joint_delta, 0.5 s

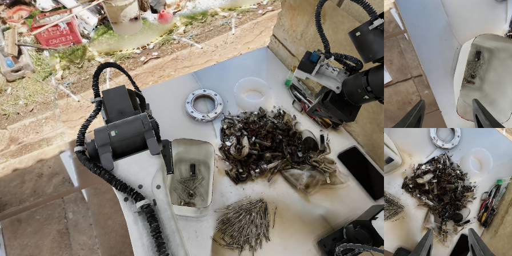R joints 7 79 94 -79 -2 -25, 292 -190 285, 43 8 -90, 50 -85 16, 43. L joints -3 93 94 -74 4 15, 345 199 215, 27 -9 -96, -31 -95 0, 59. Camera 121 199 713, 46 -21 -86, -42 -91 0

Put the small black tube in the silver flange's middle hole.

R590542495529544404499 L629378478450492453501
